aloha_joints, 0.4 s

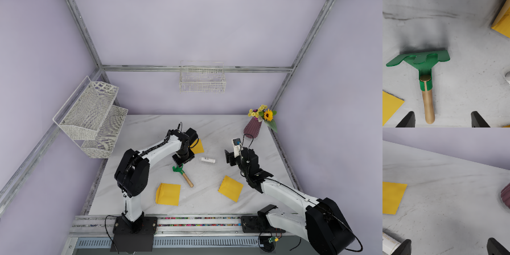R joints 25 65 26 14 14 -2, 337 -190 148, 89 16 -42, 24 -96 14, 74. L joints -37 107 86 -64 1 -74, 285 76 91, 4 -6 -100, 58 -81 7, 54. Camera -127 54 882, 65 -2 -76, -1 -100 1
[-0.654, 1.875, 1.496, -1.123, 0.018, -1.297, 0.58, 0.441, 1.128, 0.447, 0.252, 0.237, -0.043, 0.80]

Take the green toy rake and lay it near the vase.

[-0.672, 1.868, 1.341, -0.994, 0.002, -1.332, 0.59, 0.441, 1.128, 0.447, 0.252, 0.237, -0.043, 0.79]
